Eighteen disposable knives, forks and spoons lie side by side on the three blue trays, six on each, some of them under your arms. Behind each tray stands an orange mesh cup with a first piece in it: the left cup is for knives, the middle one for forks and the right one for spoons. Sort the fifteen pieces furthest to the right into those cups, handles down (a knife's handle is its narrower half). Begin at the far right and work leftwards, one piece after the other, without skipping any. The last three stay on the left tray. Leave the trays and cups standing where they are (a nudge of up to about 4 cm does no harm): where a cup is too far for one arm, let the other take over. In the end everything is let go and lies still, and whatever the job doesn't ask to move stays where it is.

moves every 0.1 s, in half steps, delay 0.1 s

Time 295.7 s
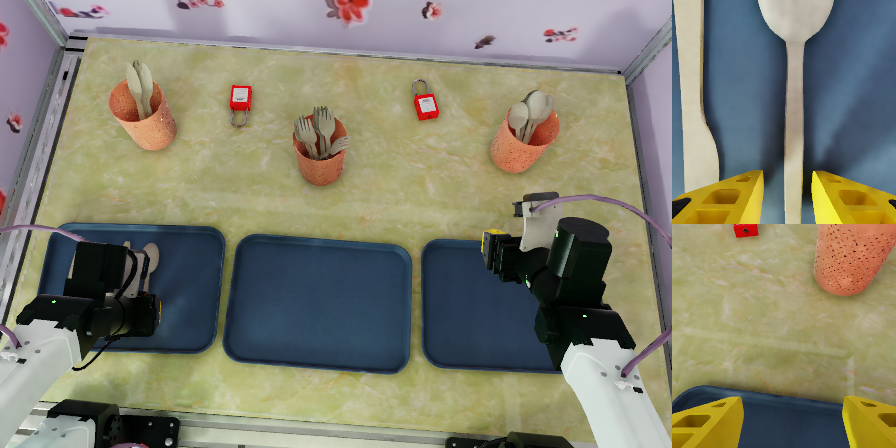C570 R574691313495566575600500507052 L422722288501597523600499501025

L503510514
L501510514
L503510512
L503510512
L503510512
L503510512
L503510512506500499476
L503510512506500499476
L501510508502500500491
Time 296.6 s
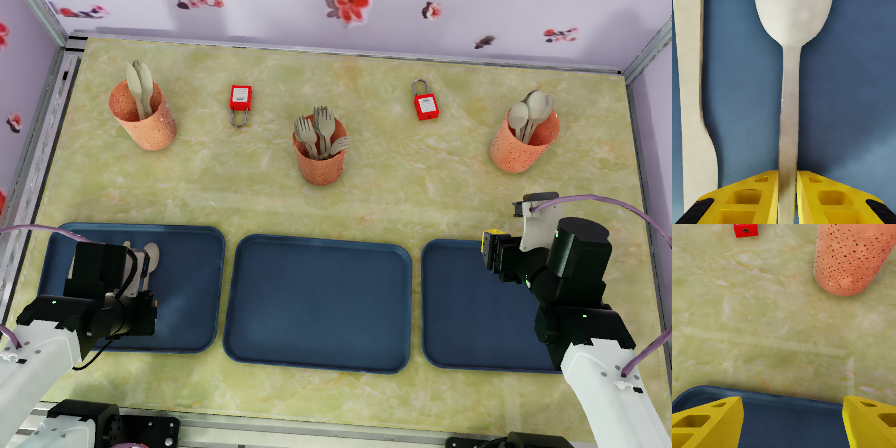C570 R574691313495566575600500507052 L422722289501597524600499501009

L501510506502500502494
L501498508502500502494
L501486512502500502494
L501464512
L501442512
L501428516
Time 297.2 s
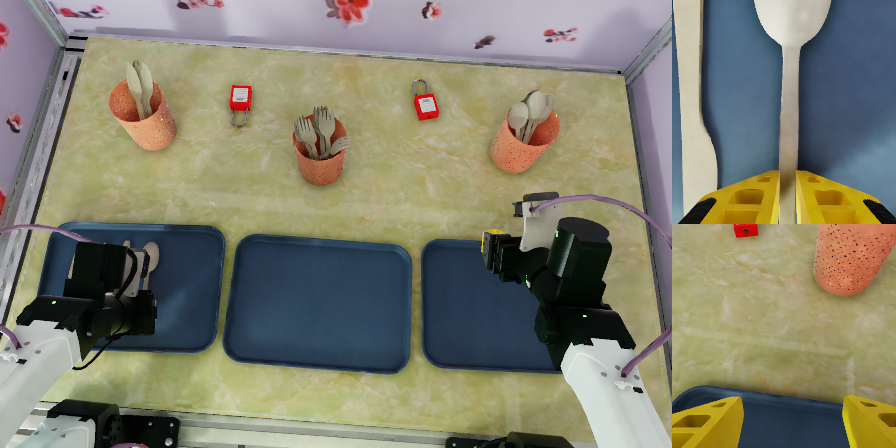C570 R574691313495566575600500507052 L422722289501597524600499501008

L499424516
L499448508
L498468500
L500478502
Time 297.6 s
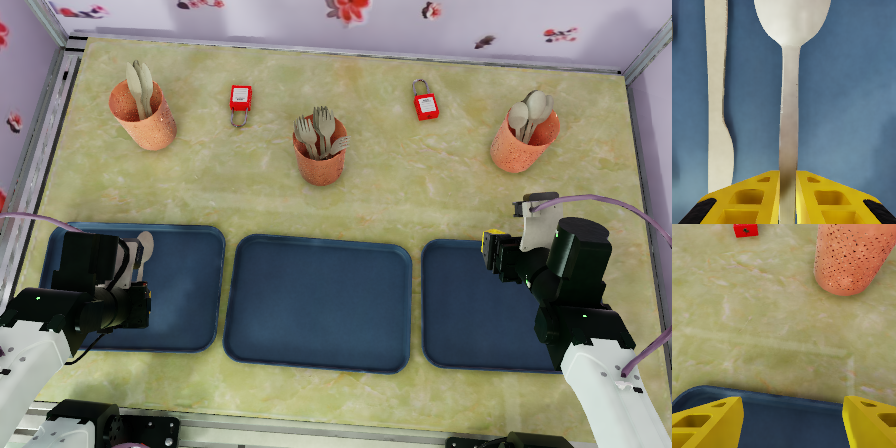C570 R574691313495566575600500507052 L422714290501597526600498501008

L501478508
L501476512
L501476514
L501480514
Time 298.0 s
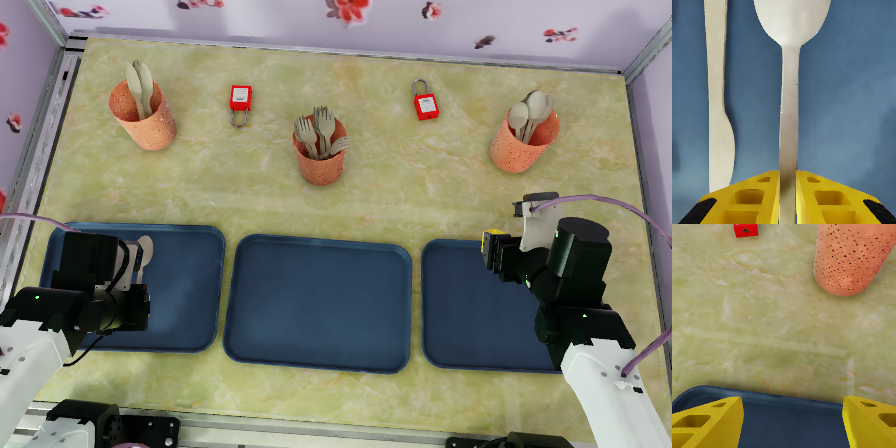C570 R574691313495566575600500507052 L422714289501597524600499501008

L501486510
L500494504
hold
hold
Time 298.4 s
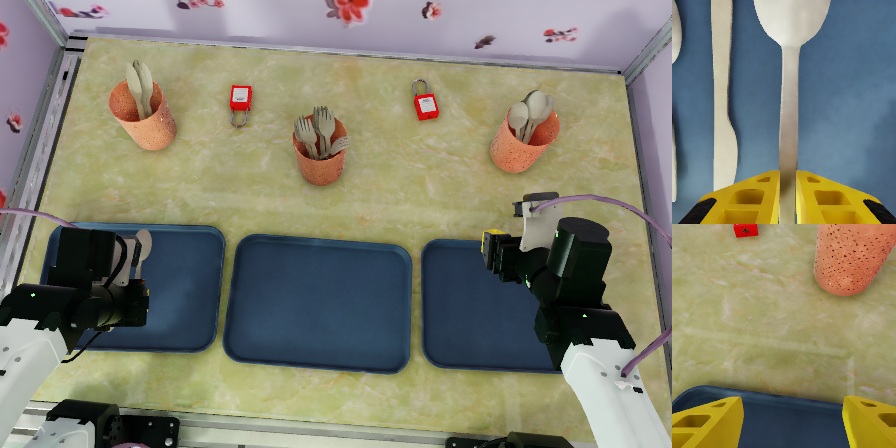C570 R574691313495566575600500507052 L422712291501597526600498501008

hold
hold
R492496501502496504520 L510494505502506496494
R484494503505492508520 L523490508503514490494
R466482507510482519511 L546482516506528481494
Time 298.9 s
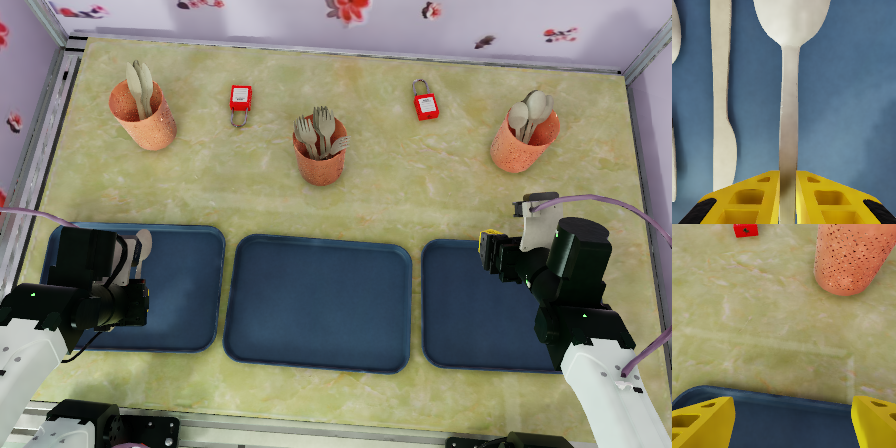C570 R574691313495566575600500507066 L423711291502597526600498501008

R447472511515472531500 L564476518508540475494
R435462514522466538500 L578470521511548469494
R431452516526464542500 L584468521511552467494
R433448514528462544500 L586466520513552465494
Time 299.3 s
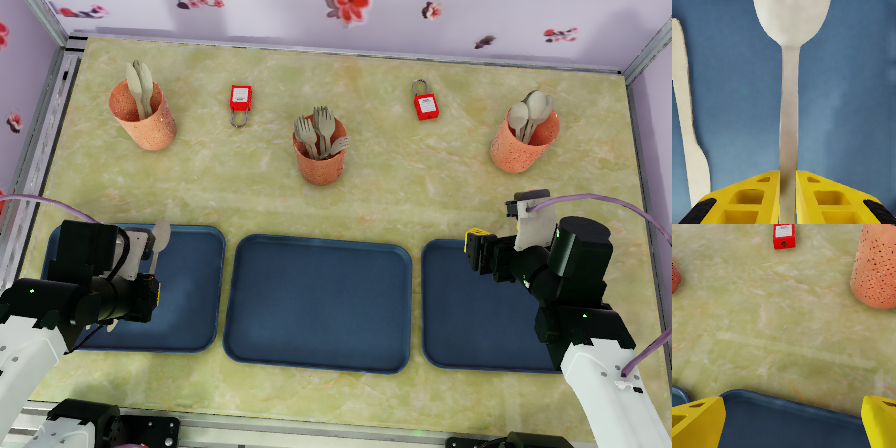C570 R568689313481563576598509517072 L429708294512595528599491488008

R433446510528462544500 L588464522515554465494
R434444506528460544500 L589464524515554465494
R434440502528460544500 L589464526517554462494
R438434500530458543500 L589460530521556462494
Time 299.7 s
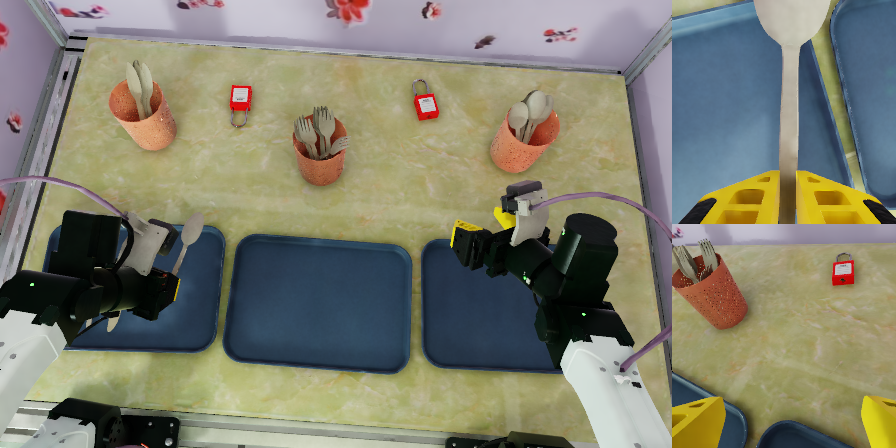C570 R558683316455546576589526537072 L441702296533590527590478464008

R441430495530458541500 L589456532525556462494
R443430491528456542500 L591452532524556460494
R445430487528454540500 L593450532526556459494
R442440485524452538500 L593448532526556459494
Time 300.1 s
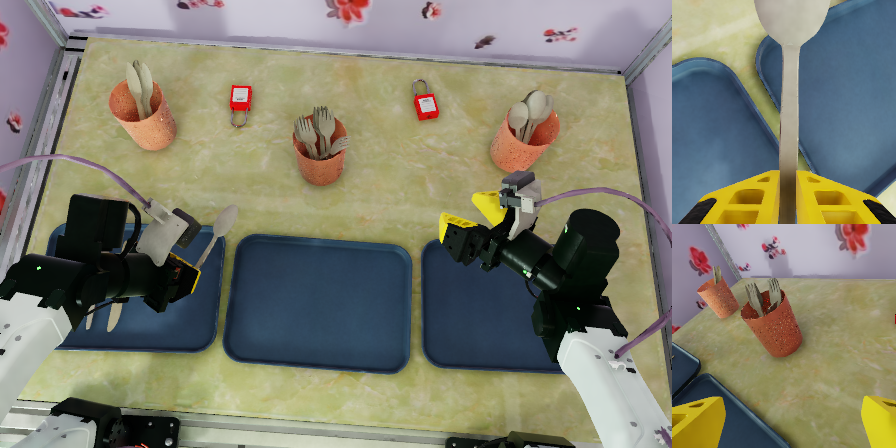C570 R551677318436529572577535554072 L451697298550583524578469445008

R440448481519450536500 L591448530526556459494
R443440473521448534500 L591448528524556458494
R442426463525446530500 L589448526524556458494
R442422457527444528500 L588450522524556456494
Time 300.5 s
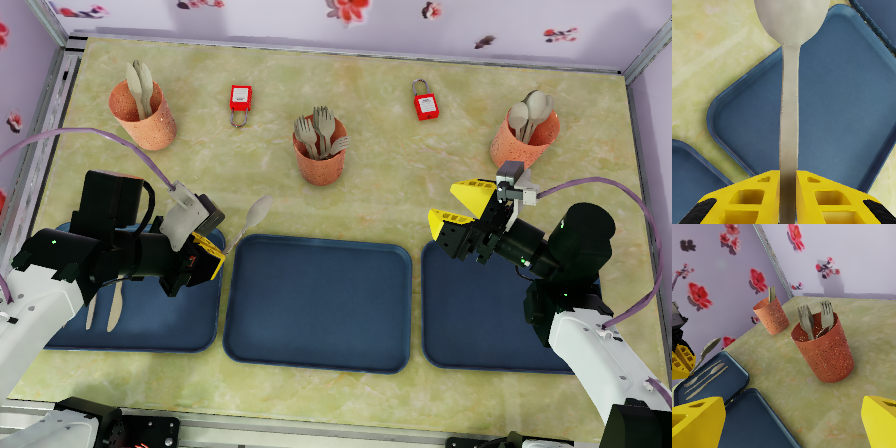C570 R543671319418509557554544571072 L464690303568572515555464425008

R440424455526444524500 L586448520526554455494
R436450476520448518500 L586448518526554453494
R433466494519452512500 L584448517524554454494
R437478518525468506500 L584450517524554454494
